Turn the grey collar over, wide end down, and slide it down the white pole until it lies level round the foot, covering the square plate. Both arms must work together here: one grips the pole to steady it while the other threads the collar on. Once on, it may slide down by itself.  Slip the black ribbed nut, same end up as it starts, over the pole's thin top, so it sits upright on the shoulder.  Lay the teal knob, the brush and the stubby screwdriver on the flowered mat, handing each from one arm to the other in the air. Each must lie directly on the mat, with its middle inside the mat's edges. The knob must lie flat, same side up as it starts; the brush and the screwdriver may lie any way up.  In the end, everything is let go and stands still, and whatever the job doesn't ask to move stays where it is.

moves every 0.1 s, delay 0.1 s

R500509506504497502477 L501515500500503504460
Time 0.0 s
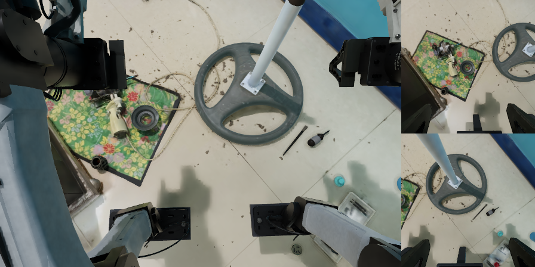C575 R572595308498589545600502502092 L458594306498588547600500503092

R499517511507494503477 L502530501500505508460
R497522512509491505489 L503537499500507511460
R495520510511489506500 L503536497501508513476
R493518510513488506500 L502535497501509515488
R491518510512487507500 L501535497501509515500
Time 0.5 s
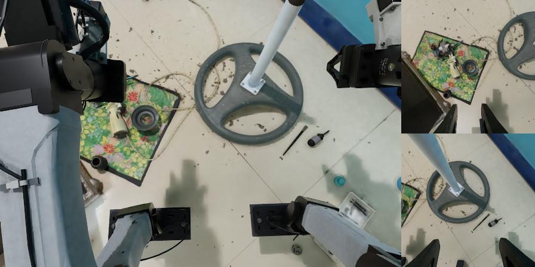C575 R573605315491584554599505509070 L459611307493588547599510495030

R491518511512486507500 L500536497500509515500
R491518512512486507500 L499536497500508516500
R491517511513486507500 L500535498501508515500
R490517511513486507500 L499536498501508515500
R490517511513487507500 L499536498501508516500
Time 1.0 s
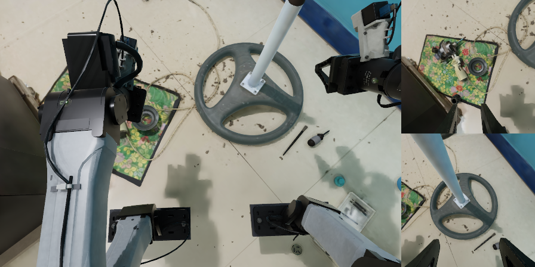C575 R573616321477574564597510523070 L461629307484586548595527484030

R490517511513487507500 L499536498500508516500
R491519511512487508500 L499536498500508516500
R491522511511486508500 L499536499500508516500
R491524511510486508500 L499535499500508515500
R491523511510486508500 L499536499499508515500
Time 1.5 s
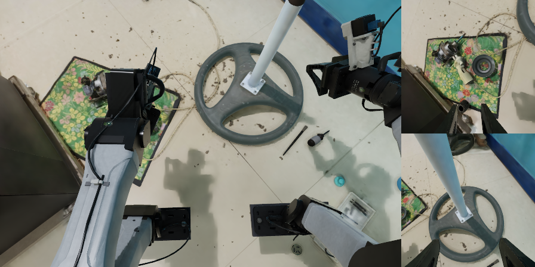C575 R572625328464560572592510538070 L462646307475582552586543474030

R491522511511486508500 L499540499498508516500
R491522510511487508500 L500541498498508516500
R490523509510487509500 L499541497498508516500
R490524508510487509500 L499540497498508516500
R490524507510487509500 L499540497497508516500
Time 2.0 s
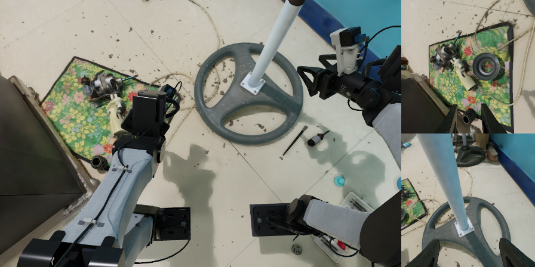C575 R571635335451545574585508552070 L463664307468576557574557465030

R488524505509487509500 L499541496497508516500
R487524505509487509500 L499541496497508516500
R486523504509487509500 L498541495496508516500
R485525502509487509500 L498542495496508516500
R483525501508487510500 L499541495496507516500
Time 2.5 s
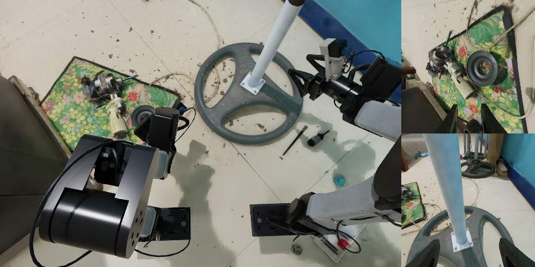C575 R569645340440531574578503563070 L464680308463570561561568459030

R482524499505487511500 L499539494496507516500
R485518497501490510500 L498527494497505513500
R485514496501491509500 L497522496497504511500
R485510498502491507500 L499517500499504510500
R485513498500491507500 L500517502499504509500
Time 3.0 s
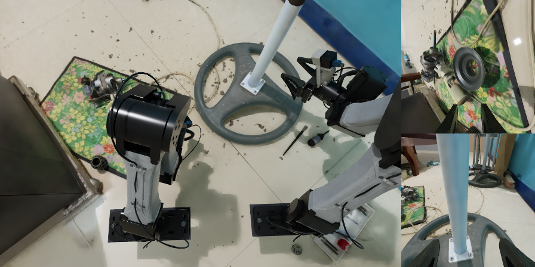C575 R567653342431517570571499571070 L464695305458567562546574451030

R487511499500492506500 L501514505500503508500
R490506501502493505500 L501510507502503506500
R491503502502494504500 L501508507502502505500
R492502503501495504500 L501507506501502505500
R493502504501495504500 L502506506502502505500
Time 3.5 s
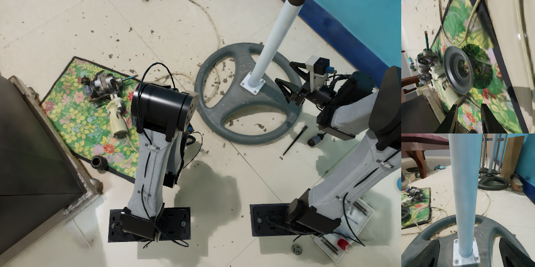C575 R564657341427513567567500574070 L464700305456565562540576449030

R494503504501495503500 L502506507502502504500
R494503504501495503500 L502507505501502504500
R494500503501496502500 L501503506502501503500
R495499503501496502500 L502500506502501502500
R496498503500497502500 L502499506
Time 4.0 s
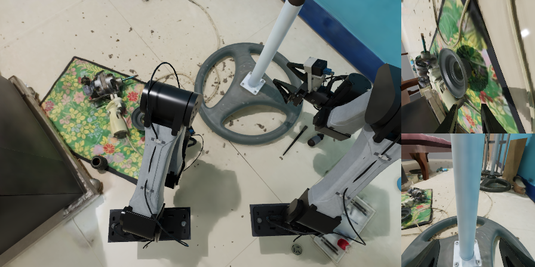C575 R563659342425510565566500576070 L464703305455563563536577448030

R496498503500497502500 L502498506
R496498503501497501500 L502498506
R496498503501497501500 L502498506
R497499501 L501499505
R498499500 L500500503
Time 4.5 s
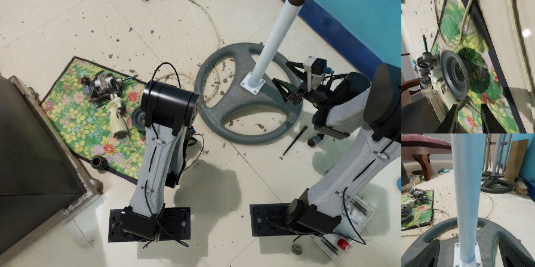C575 R562659342423509564564501577070 L464703307455562564535578449030

hold
hold
hold
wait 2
R492501507 L497505506
R484501514 L493510511
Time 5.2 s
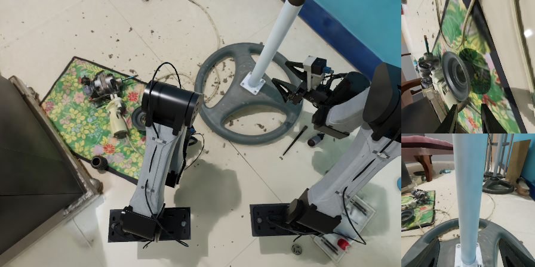C575 R562658342423509563563500578070 L464703307455562565534579449030

R486502513 L494510510
R489503513498503500500 L493510508
R493503514498504500500 L495510508
R492503515499504500500 L495510509
R495502512499504500500 L497508506
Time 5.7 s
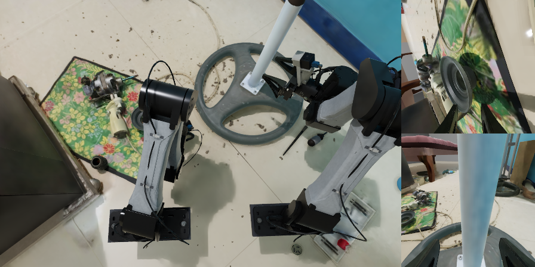C575 R554659347421508560561500580070 L462707312453560565534580450030

R497502510499504500500 L498507505
R498502509499504500500 L498506505
R497502510499504500500 L497506505
R497502509499503500500 L497506504
R497502509499503500500 L497506504
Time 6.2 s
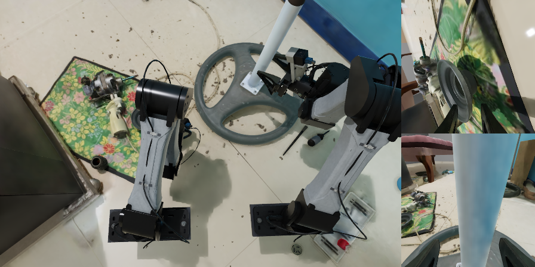C575 R551659349421508561561501579070 L461708313454561565533580450030

R497502509499503500500 L498507504
R499502507499503500500 L499505503
R502501506500504499500 L500503502
R504501505500504499500 L500502501
R504501504500503499500 L500502501
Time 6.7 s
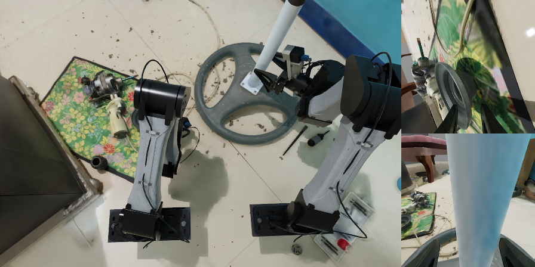C575 R550660351421508561561501579070 L460709314454561565533579449030

R503501503 L499502501
R503500503 L499502501
R503500503
R502500502
R501500501
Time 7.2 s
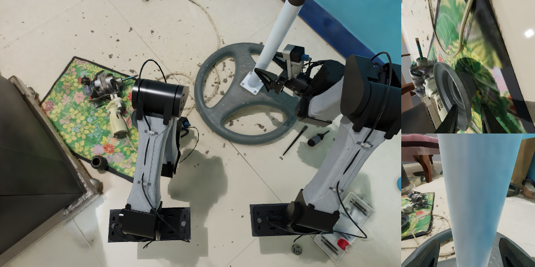C575 R550660351422509562562501578070 L460710315455562565534579449030

hold
R501499500500500500460 L500500500500499500470
R500499500500500500460 L500500500500499501470
R500499500501500500478 L500500499500499501491
R500499500501500500492 L500500498500500500496
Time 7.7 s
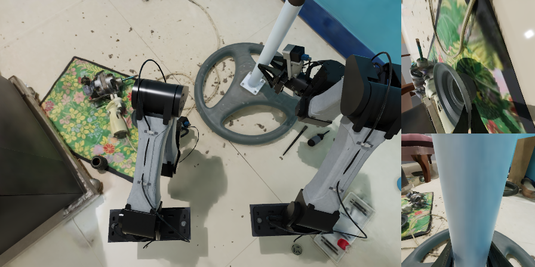C575 R550660352423509563563501578035 L460710315455561565534579449005

R500499500501500500492 L500500499500500500496
R500499500500500500492
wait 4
L502488504506498494496
L505476510511497489496
L508464515516496484496
L509455519519495481496
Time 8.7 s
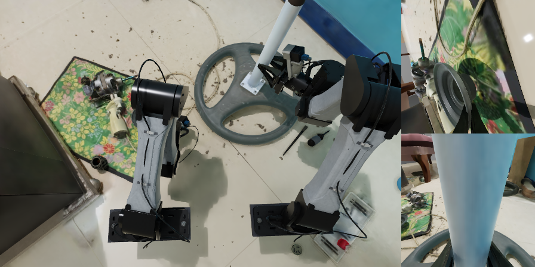C575 R550660352423509563563501578036 L461706316458560568541579454005

L509453520520495478496
L509455518519495478496
L510456518519496477496
L511455517519496477496
L511455516518497476496
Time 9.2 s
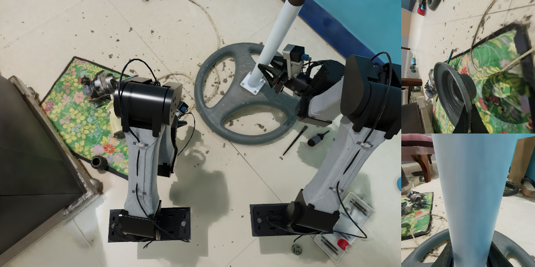C575 R550660352423509563563501578036 L465690323468553578563574476005

L511454515517498475496
L511455514516498475496
L512455513516499475496
L513455512516499475496
L512456511515500474496
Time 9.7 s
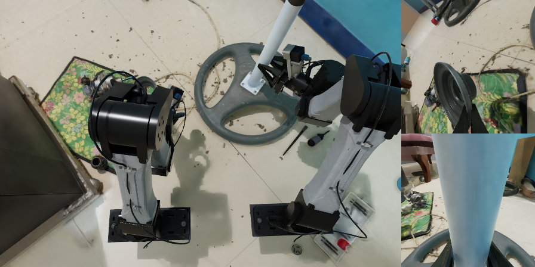C575 R550660352423509563563501578036 L469674328479544587582556492005

L513455510514500474496
L513455509514501474496
L514454508514501474496
L514455507513502473496
L514455506512503473496
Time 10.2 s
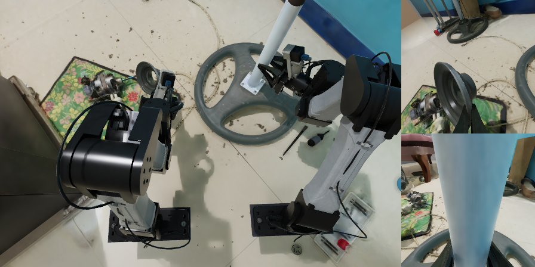C575 R550660352423509563563501578036 L473659332489535593595532499005

L514454507513503473496
L515453508513504473496
L516452508512504473496
L517449509512505473496
L518444511513505473496
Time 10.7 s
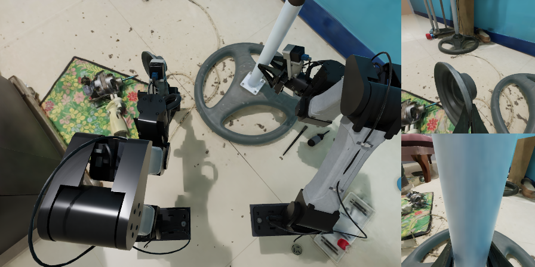C575 R550660352423509563563501578036 L478646334501526597600500499005

L519443510513506473496
L519444509512507473496
L521444508512508472496
L523444507512509472496
L525445505511510473496
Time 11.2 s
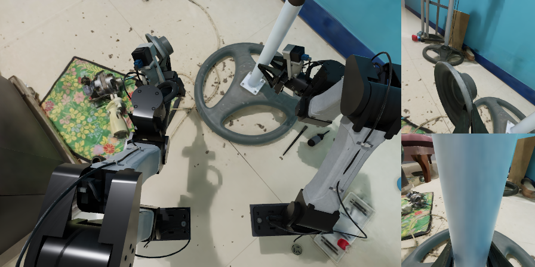C575 R550660352423509563563501578036 L484628337512511599593465493005

L525444504510511473496
L525444503510511473496
L525443502510512473496
L526444501509512474496
L526442500509513474496
